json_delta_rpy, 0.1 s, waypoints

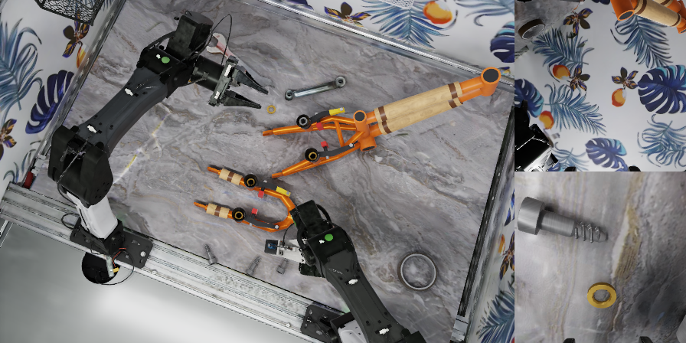R 140 -171 58, 1 -1 -100, 98 21 1, 40. L 384 61 273, -2 -98 -21, 83 -13 53, 32. Camera 15 -73 1181, 23 8 -97, 35 -94 0

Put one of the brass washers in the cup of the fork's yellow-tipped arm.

{"right": {"position": {"x": -2.1, "y": 2.5, "z": -28.6}, "rotation": {"roll": 0.8, "pitch": 0.3, "yaw": -0.1}, "grip": 0.43}, "left": {"position": {"x": -0.1, "y": 0.0, "z": 0.0}, "rotation": {"roll": 0.4, "pitch": -0.1, "yaw": 0.3}, "grip": 0.34}}
